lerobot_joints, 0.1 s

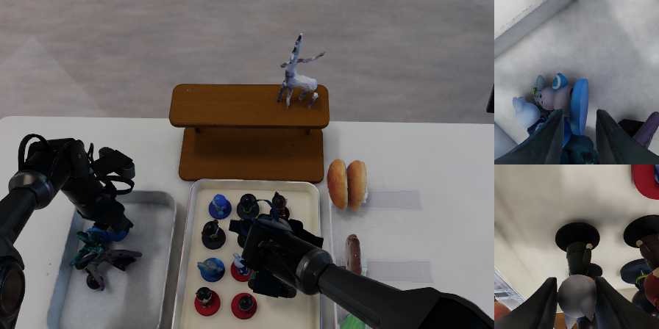R joints 50 119 -84 -36 50 -98, 363 -16 62, 49 -9 -86, 18 98 0, 25. L joints 0 111 -77 -6 61 37, 370 290 58, -1 -9 -100, -55 -83 8, 23. Camera 5 -12 866, 52 7 -85, 6 -100 -4
{"right_j1.pos": 50.0, "right_j2.pos": 119.2, "right_j3.pos": -84.5, "right_j4.pos": -36.2, "right_j5.pos": 50.1, "right_j6.pos": -97.9, "right_grip.pos": 25, "left_j1.pos": 0.3, "left_j2.pos": 111.3, "left_j3.pos": -77.4, "left_j4.pos": -6.3, "left_j5.pos": 60.8, "left_j6.pos": 37.2, "left_grip.pos": 23}

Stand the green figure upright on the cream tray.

{"right_j1.pos": 49.8, "right_j2.pos": 119.4, "right_j3.pos": -84.4, "right_j4.pos": -36.3, "right_j5.pos": 49.9, "right_j6.pos": -97.7, "right_grip.pos": 0, "left_j1.pos": -0.1, "left_j2.pos": 111.9, "left_j3.pos": -76.8, "left_j4.pos": -6.4, "left_j5.pos": 58.5, "left_j6.pos": 36.6, "left_grip.pos": 23}
